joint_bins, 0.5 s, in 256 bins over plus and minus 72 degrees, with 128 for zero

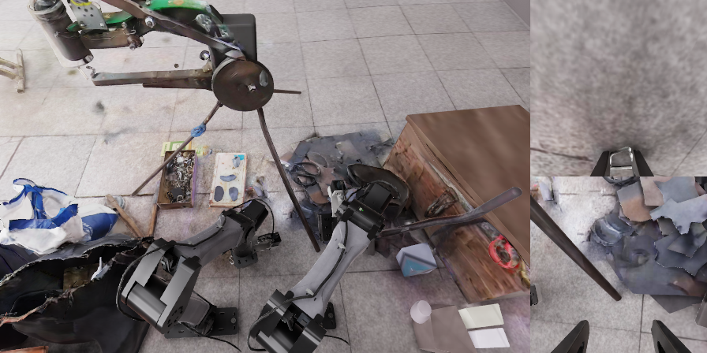R joints -42 64 59 -69 -19 -40, 202 -233 162, 41 9 -91, 4 -100 -8, 56. L joints -35 83 42 -49 2 39, 174 14 13, -2 -1 -100, -96 -28 2, 20. Camera -108 -50 901, 55 -1 -84, -5 -100 -2

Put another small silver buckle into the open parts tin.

128 128 128 128 128 128 153 128 120 139 106 128 128 43
